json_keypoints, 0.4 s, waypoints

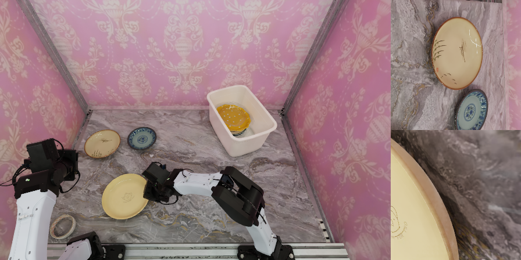R 212 141 33, 5 54 -84, -8 -84 -54, 4. L 277 393 229, 69 22 -68, 71 -8 70, 29. Camera -109 -46 883, 62 0 -78, 0 -100 0
{"right": {"points": [205.0, 76.2, 133.7, 212.5, 150.6, 39.2, 210.7, 130.4, 26.2]}, "left": {"points": [193.9, 366.6, 311.0, 294.9, 390.8, 246.0, 259.8, 394.9, 211.7]}}

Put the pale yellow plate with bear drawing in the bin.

{"right": {"points": [202.3, 77.3, 142.3, 206.6, 146.8, 44.1, 205.0, 129.7, 33.9]}, "left": {"points": [193.9, 366.5, 310.9, 294.9, 390.8, 246.0, 259.7, 394.9, 211.5]}}
